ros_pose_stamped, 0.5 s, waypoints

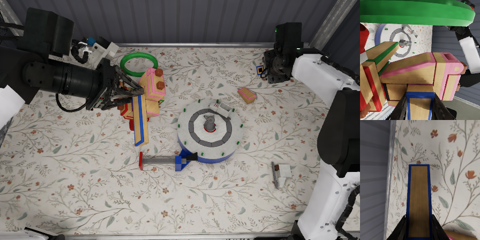R 551 -325 94, 60 -16 -78, -80 -19 -57, 31. L 302 89 292, 16 -81 -56, -3 -57 82, 31. Camera 3 4 709, 49 -2 -87, -1 -100 2
right_pose: {position: {x: 0.5506, y: -0.3249, z: 0.0937}, orientation: {x: -0.714, y: 0.619, z: -0.296, w: 0.142}}
right_gripper: {position: 0.0306}
left_pose: {position: {x: 0.3018, y: 0.0889, z: 0.2917}, orientation: {x: 0.884, y: 0.026, z: 0.079, w: 0.461}}
left_gripper: {position: 0.0308}

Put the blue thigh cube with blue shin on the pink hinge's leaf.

right_pose: {position: {x: 0.5727, y: -0.2526, z: 0.1655}, orientation: {x: -0.669, y: 0.565, z: -0.377, w: 0.302}}
right_gripper: {position: 0.0000}
left_pose: {position: {x: 0.2952, y: 0.0748, z: 0.2997}, orientation: {x: 0.859, y: 0.133, z: -0.049, w: 0.493}}
left_gripper: {position: 0.0000}
